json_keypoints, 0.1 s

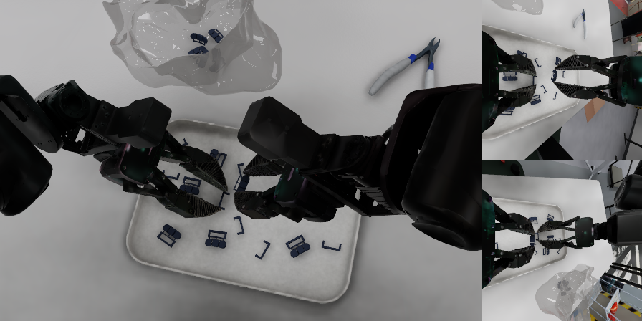R 432 50 73, 24 59 -77, 93 -36 2, 27. L 433 94 20, -19 -68 -71, -97 26 0, 25. Camera 152 -6 852, 37 8 -92, 3 -100 -7
{"right": {"points": [403.3, -21.1, 165.5, 410.4, 58.1, 72.6, 454.4, 41.2, 73.5]}, "left": {"points": [455.4, 176.0, 104.7, 411.3, 100.2, 19.8, 455.0, 88.3, 19.7]}}

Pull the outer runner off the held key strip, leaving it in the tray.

{"right": {"points": [412.2, -14.8, 178.9, 431.8, 64.1, 88.9, 464.1, 49.3, 90.0]}, "left": {"points": [452.7, 175.9, 107.0, 406.7, 99.2, 22.0, 462.3, 87.0, 22.0]}}
